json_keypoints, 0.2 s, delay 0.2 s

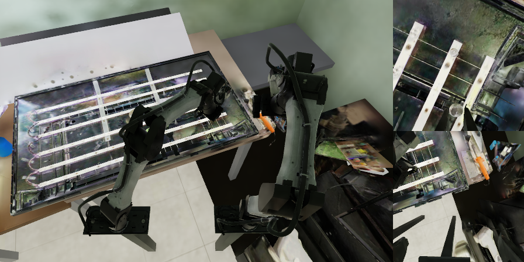R 273 -274 296, 43 0 -90, 2 -100 1, 92. L 416 -123 83, 28 -32 -91, -72 -69 2, 14. Camera -171 -22 881, 53 -3 -85, -1 -100 2
{"right": {"points": [221.2, -274.1, 404.6, 272.0, -218.6, 295.7, 274.0, -330.4, 297.1]}, "left": {"points": [382.2, -84.8, 191.5, 403.2, -135.1, 83.2, 428.0, -111.4, 82.4]}}

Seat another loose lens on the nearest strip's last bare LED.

{"right": {"points": [221.3, -274.1, 404.8, 272.3, -218.6, 295.9, 274.1, -330.4, 297.2]}, "left": {"points": [378.6, -139.0, 193.7, 402.6, -190.4, 86.8, 424.7, -169.9, 86.2]}}
